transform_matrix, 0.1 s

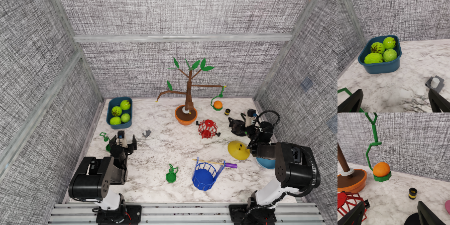R 443 -306 166, 93 36 -12, 36 -93 -2, 79. L 354 320 109, 98 10 -19, 8 -99 -9, 93. Camera -123 70 887, 64 0 -77, 0 -100 -1
right matrix: 0.116 0.356 0.927 0.443 0.022 -0.934 0.355 -0.306 0.993 -0.021 -0.116 0.166; gripper: 0.079
left matrix: 0.194 0.081 0.978 0.354 -0.077 -0.992 0.097 0.320 0.978 -0.094 -0.187 0.109; gripper: 0.093

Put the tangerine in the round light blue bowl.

right matrix: 0.078 0.550 0.832 0.467 0.070 -0.835 0.546 -0.286 0.994 0.016 -0.104 0.168
